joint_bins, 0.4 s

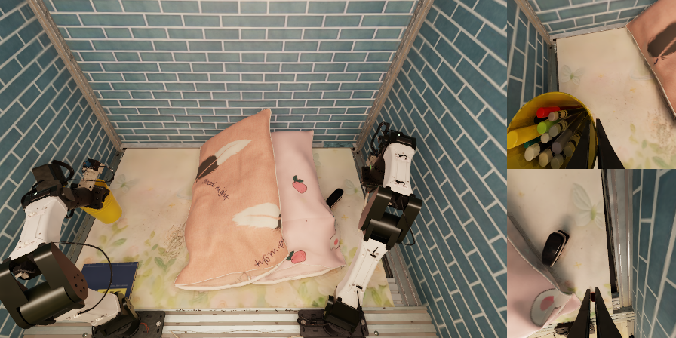R joints -25 126 124 -85 0 -13, 393 -485 141, 3 -2 -100, -21 -98 1, 9. L joints 30 85 67 -37 25 34, 360 432 182, 66 -11 -74, -20 -98 -4, 8. Camera -118 -61 883, 64 -1 -77, -1 -100 0

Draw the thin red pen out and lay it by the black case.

128 128 128 127 127 129 10 128 128 127 128 128 128 0
